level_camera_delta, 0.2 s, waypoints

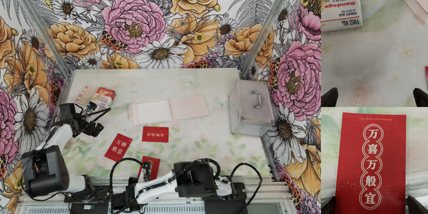R -65 953 196, 8 86 51, 99 1 -17, 95. L -340 882 466, 23 82 52, 90 3 -43, 94. Camera 966, 0 84 54, 100 0 0

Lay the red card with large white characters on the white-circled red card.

R503505498498501500501 L524500470502503503501
